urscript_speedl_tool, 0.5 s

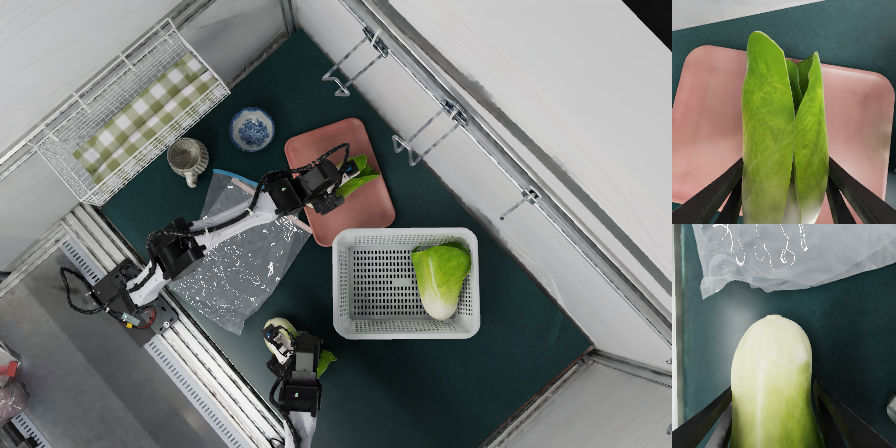R -128 1338 -176, -29 89 34, 77 1 64, 75. L -19 1339 223, 44 87 23, 48 -1 -88, 71. Camera 1398, -1 100 9, 100 1 0

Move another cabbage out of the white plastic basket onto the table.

speedl(in_tool([-0.003, -0.001, 0.008, 0.02, -0.02, 0.01]), a=5) # right
rq_move(159) # right
speedl(in_tool([0.000, 0.000, 0.000, 0.00, 0.00, 0.00]), a=5) # left
rq_move(168) # left
